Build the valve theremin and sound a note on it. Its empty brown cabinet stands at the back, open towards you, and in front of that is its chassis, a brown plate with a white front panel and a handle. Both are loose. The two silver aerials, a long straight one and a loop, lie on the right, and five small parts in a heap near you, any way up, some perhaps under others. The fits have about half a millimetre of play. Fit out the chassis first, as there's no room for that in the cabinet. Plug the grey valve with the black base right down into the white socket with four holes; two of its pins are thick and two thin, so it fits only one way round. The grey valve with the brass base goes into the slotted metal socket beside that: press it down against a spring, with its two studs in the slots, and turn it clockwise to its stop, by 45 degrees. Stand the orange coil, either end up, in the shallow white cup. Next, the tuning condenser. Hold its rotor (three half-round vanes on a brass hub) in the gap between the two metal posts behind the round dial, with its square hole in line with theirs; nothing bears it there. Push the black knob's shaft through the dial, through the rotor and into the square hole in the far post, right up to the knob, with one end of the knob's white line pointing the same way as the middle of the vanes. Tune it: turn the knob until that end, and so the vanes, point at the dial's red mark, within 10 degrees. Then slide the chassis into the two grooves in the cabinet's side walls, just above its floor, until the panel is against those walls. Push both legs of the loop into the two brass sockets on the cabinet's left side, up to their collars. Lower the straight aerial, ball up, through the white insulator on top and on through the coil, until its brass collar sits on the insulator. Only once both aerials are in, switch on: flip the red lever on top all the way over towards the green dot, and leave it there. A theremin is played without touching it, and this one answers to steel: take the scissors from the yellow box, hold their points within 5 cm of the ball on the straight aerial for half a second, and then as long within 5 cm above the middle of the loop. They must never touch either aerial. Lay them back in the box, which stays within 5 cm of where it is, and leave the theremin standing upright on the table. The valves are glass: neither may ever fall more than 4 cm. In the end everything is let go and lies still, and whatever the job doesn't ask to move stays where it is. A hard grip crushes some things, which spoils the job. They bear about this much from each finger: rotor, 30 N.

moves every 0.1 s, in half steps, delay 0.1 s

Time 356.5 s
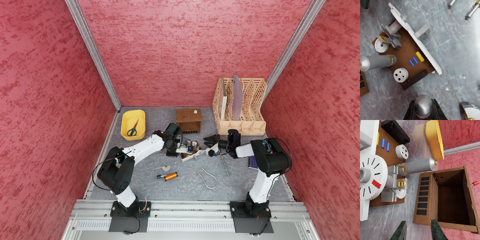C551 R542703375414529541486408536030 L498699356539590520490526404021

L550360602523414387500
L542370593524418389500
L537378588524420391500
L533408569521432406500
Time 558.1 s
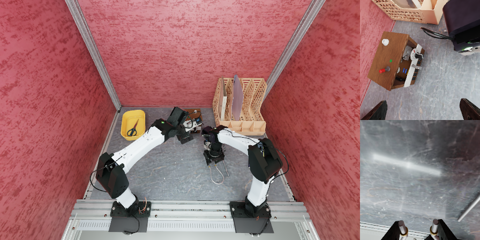C551 R551707339501597476597504522046 L509664369539575553539539417092

R466416581496574521490 L514492507505496495500
R464424583492576520490 L508492509505496495500
R468430580490576519490 L508492507503496495500
R470428582488578519490 L508492507503496495500
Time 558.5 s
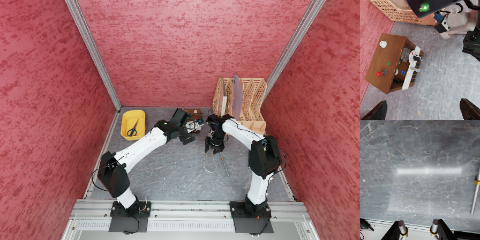C551 R547697353484596479598513486046 L511665369539575554540539417092

R470426584490578519490 L507492505
R469424588492578520490 L507492505
R468424592492578520490 L507494503
R466422603497578525490 L506496501
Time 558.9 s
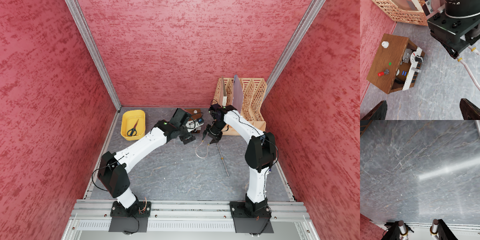C551 R543689367470594485585520451046 L511664370539574555542539418092

R466420613504580528490 L504496499
R475428595506580529490
R482432581506578529490
R495446544503566526490
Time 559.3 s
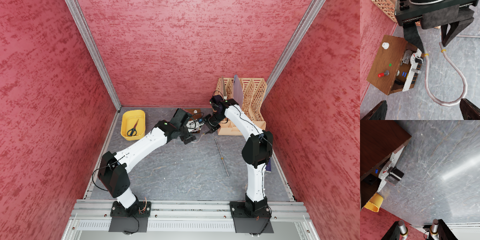C551 R538683380458591498559526423046 L511664370539573555542539418092

R505450513503556522490
R509444496506540517490
R508434498511528514490
R502432510517516513490
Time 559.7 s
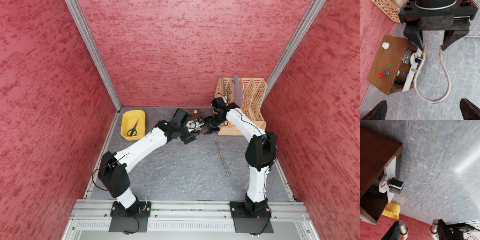C551 R538685379455589503536522409046 L511664370539573555542539418092

R502444512517510511490
R502450512514506509490
R502450512514504507490
R502448510516502507490
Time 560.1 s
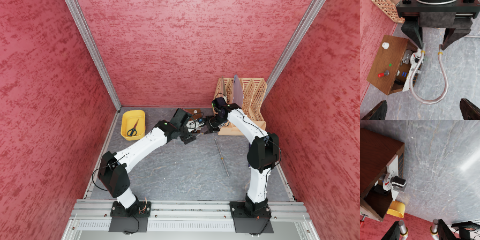C551 R538683379453588506531522408046 L511664370539573555542539418092

R502448510516502507490
R502450510516502507490
R502460508511502506490
R499480506505500503490
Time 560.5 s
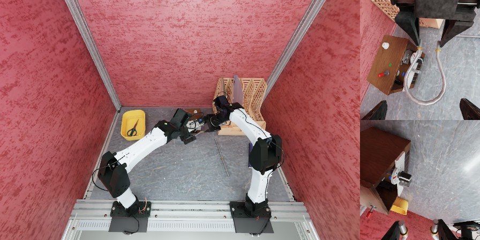C551 R538678380452587511530528409046 L511664370539573555542539418092

R499498504
R498504502
R498508502
R500508502
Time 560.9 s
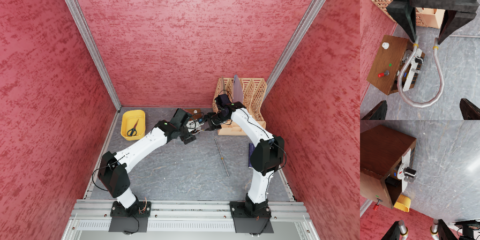C551 R538676380450586513529530409046 L511664370539573555542539418092

R500508502
R500512500
R502516498
R502516498
